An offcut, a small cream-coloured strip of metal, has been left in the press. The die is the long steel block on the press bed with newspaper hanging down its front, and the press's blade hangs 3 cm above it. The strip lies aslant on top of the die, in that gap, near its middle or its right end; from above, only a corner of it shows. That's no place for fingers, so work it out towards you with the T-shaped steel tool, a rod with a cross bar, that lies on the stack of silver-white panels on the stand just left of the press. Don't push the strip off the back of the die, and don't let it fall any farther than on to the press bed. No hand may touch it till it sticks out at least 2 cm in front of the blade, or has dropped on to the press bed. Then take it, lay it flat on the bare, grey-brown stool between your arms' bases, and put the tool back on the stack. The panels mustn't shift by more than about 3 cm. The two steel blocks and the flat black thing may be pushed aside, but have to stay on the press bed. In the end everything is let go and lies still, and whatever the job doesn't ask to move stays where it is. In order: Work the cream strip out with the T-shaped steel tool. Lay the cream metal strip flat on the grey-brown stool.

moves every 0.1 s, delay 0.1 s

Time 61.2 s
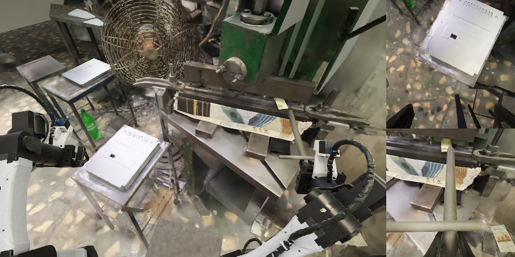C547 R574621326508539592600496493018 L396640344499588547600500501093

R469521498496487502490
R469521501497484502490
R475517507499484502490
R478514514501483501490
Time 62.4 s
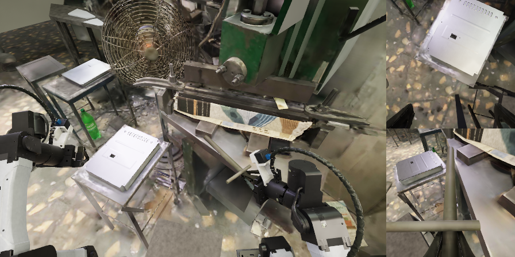C547 R536642329444548567579509560018 L396640344499588547600500501093

R472496538514497499490
R470494537515498499490
R469493536515499500490
R469492537515500501490
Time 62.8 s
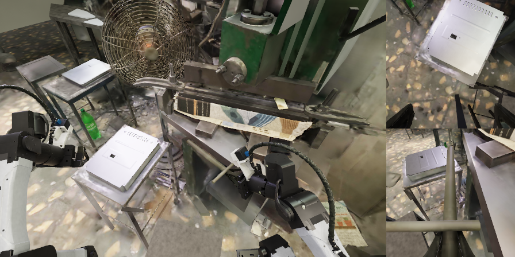C547 R524649334436550559571508570018 L396640344499588547600500501093

R468492537515502502490
R468492535515502503490
R466490534516503504490
R465489535515504505490
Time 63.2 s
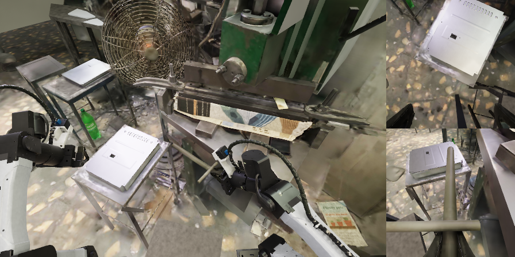C547 R511656340433552553565506576018 L396640344499588547600500501093

R465490535515505505490
R464490535514506505490
R465490534514507506490
R464490533514508506490
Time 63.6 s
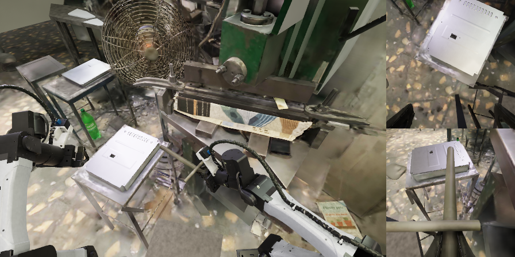C547 R500661344432552551562505578018 L396640344499588547600500501093

R464489533514508507490
R464487534514509508490
R463485535513510508490
R462482535514510509490
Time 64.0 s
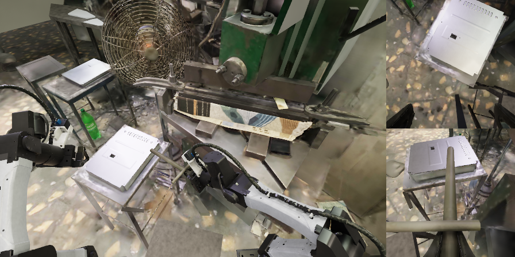C547 R488670347433555550562504579018 L396640344499588547600500501093

R460478536514510510490
R460475537515510511490
R459474537515511511490
R459476537515511510490
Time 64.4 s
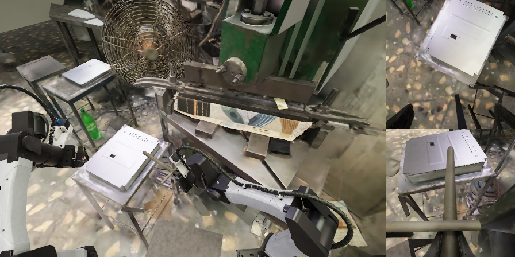C547 R477677351434557550563504578018 L396640344499588547600500501093

R459478535514511510490
R460480535514512510490
R461482535514512509490
R461482535514512509490
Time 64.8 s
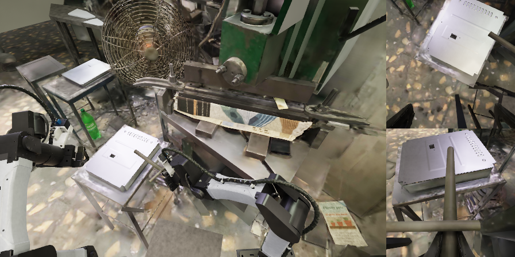C547 R465683355436556552564503577018 L396640344499588547600500501093

R461482535513512509490
R461482535513512509490
R461483535513512509490
R461484534513512509490
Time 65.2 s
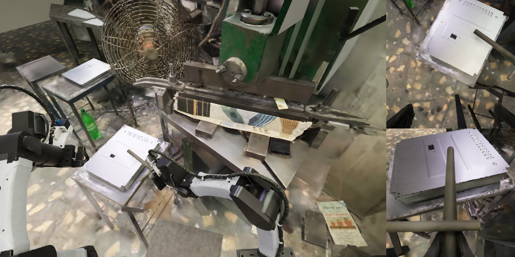C547 R453689360438556554566501575018 L396640344499588547600500501093

R462486534513512509490
R462487533512512509490
R462487533512512509490
R464490532512512508490
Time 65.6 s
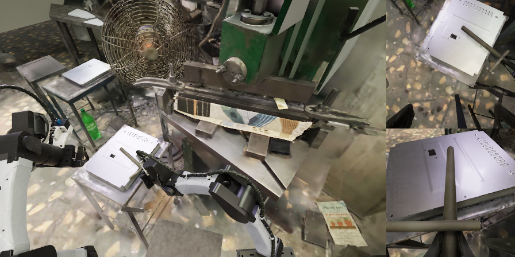C547 R440694365438554557568501573018 L396640344499588547600500501093

R477487526511512507490
R481489524510511506490
R483491522509511506490
R481492523509510506490
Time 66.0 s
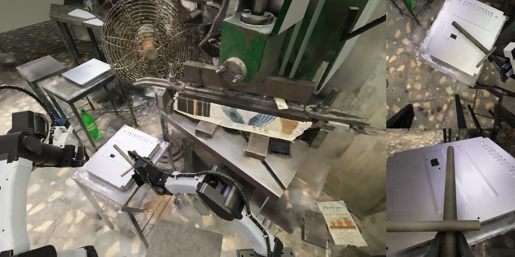C547 R429697369438550560570501571018 L396640344499588547600500501093

R487495521508510505490
R493497519508509504490
R497499518507509503490
R499500517507509503490
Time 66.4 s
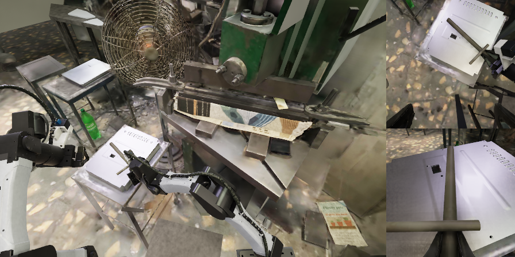C547 R425698371437548561571502571018 L396640344499588547600500501093

R501500517507508502490
R503502515506508502490
R504504514506508501490
R505506513505508500490
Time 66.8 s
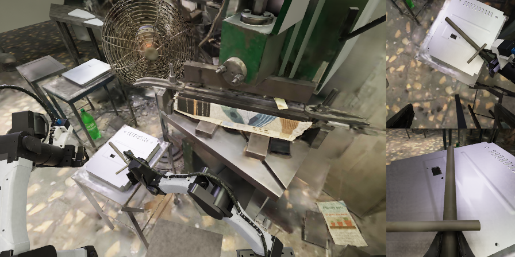C547 R423700372436546562571503571018 L396640344499588547600500501093

R506506512505508500490
R507505512505508499490
R506505512505508499490
R507505512505508499490
R507505512505508499490
R507505513505508499490
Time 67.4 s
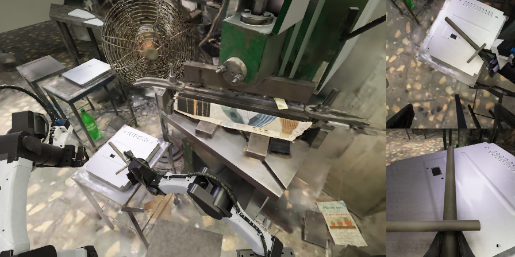C547 R423700373436545562571503570018 L396640344499588547600500501093

R507505512504508499490
R507505510503507499490
R507505506502506498490
R507506504501504498490
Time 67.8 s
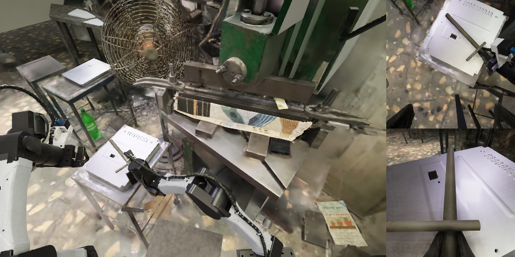C547 R423700374438542566573502568018 L396640344499588547600500501093

R505506502500503498490
R505506502
R504506501
R504506500
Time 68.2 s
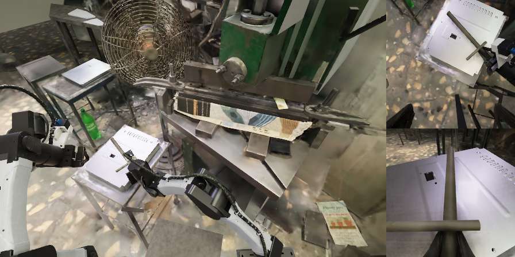C547 R423700375440541568575501566018 L396640344499588547600500501093

R503506500
R503506499
R503506499
R503505499
R503505499
R502505499
R502505499
R502505499
R502505499
R502505499
R502505499
R502505499
R501504497499500498525
R500503495499500498525
